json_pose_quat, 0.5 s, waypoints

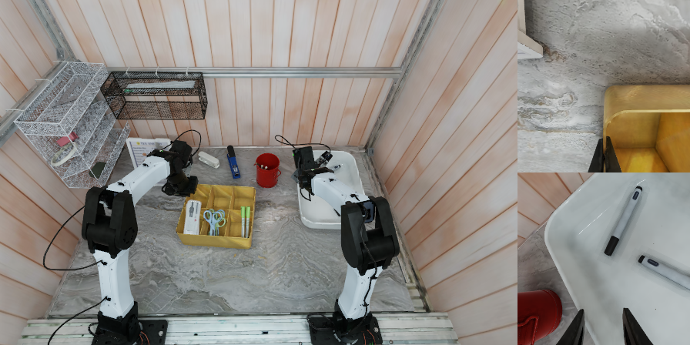R 476 -251 111, 62 -21 -75, -60 -74 -29, 36. L 439 199 73, 19 -3 -98, -9 -100 1, 3. Camera -124 -59 878, 64 -1 -77, -1 -100 0
{"right": {"position": [0.476, -0.251, 0.111], "rotation": [0.025, -0.866, 0.356, -0.350], "gripper": 0.036}, "left": {"position": [0.439, 0.199, 0.073], "rotation": [0.009, 0.994, -0.045, 0.097], "gripper": 0.003}}

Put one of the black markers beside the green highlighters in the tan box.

{"right": {"position": [0.594, -0.390, 0.068], "rotation": [0.065, -0.806, 0.550, -0.209]}, "left": {"position": [0.433, 0.200, 0.069], "rotation": [0.002, 0.995, -0.051, 0.086], "gripper": 0.000}}
